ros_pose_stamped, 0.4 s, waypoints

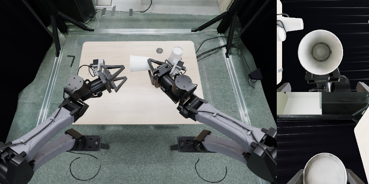R 306 -48 299, 81 59 -4, -3 -2 -100, 57. L 262 70 302, 50 -87 3, -4 1 100, 92. Camera -45 -6 837, 38 1 -92, 1 -100 -1
right_pose: {position: {x: 0.3057, y: -0.0479, z: 0.2987}, orientation: {x: -0.642, y: 0.326, z: -0.316, w: 0.618}}
right_gripper: {position: 0.0567}
left_pose: {position: {x: 0.2620, y: 0.0701, z: 0.3015}, orientation: {x: 0.675, y: 0.171, z: 0.196, w: 0.691}}
left_gripper: {position: 0.0920}

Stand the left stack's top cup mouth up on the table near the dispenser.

right_pose: {position: {x: 0.3064, y: -0.0481, z: 0.3004}, orientation: {x: -0.635, y: 0.327, z: -0.321, w: 0.622}}
right_gripper: {position: 0.0537}
left_pose: {position: {x: 0.2928, y: 0.0528, z: 0.3017}, orientation: {x: 0.683, y: 0.183, z: 0.184, w: 0.683}}
